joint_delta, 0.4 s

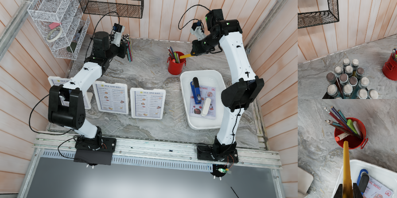R joints 16 118 131 -80 -13 -7, 435 -146 248, 30 32 -90, 45 -88 -17, 14. L joints -7 85 61 5 18 5, 459 196 259, 85 -41 -33, -43 -90 1, 31. Camera -188 38 921, 46 2 -89, 8 -100 2

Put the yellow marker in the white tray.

R393344239652406375494 L500500500500500500469
